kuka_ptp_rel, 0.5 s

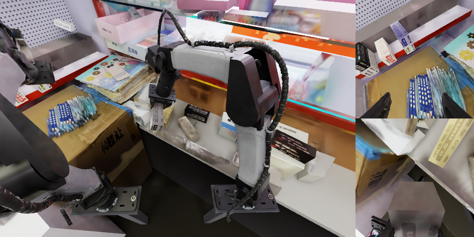R joints 40 114 100 -62 -13 37, 314 77 205, 4 32 -95, 9 -94 -32, 40. L joints 36 74 67 -25 -3 15, 319 473 351, 66 54 -53, 49 -84 -24, 68. Camera -104 5 624, 65 -2 -76, -2 -100 1

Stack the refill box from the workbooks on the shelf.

R: PTP_REL {A1 8.63, A2 6.64, A3 20.79, A4 -0.22, A5 -0.34, A6 23.12}
R: GRIP(25.1)
L: PTP_REL {A1 0.01, A2 -27.17, A3 -4.58, A4 -20.81, A5 9.10, A6 17.57}
L: GRIP(69.4)
